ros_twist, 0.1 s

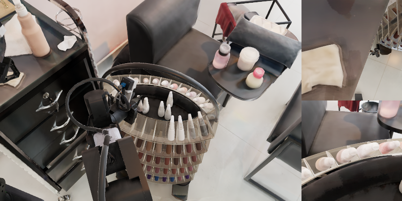R 436 -30 803, 91 -21 -34, -22 -97 1, 23. L 278 281 996, 45 1 -89, 2 -100 0, 92. Camera 6 -242 1522, 51 19 -84, 35 -94 0

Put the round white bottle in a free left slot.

right_twist: {linear: {x: -0.004, y: 0.006, z: 0.002}, angular: {x: 0.00, y: 0.00, z: 0.00}}
right_gripper: {position: 0.022}
left_twist: {linear: {x: 0.000, y: 0.000, z: 0.000}, angular: {x: 0.00, y: 0.00, z: 0.00}}
left_gripper: {position: 0.092}
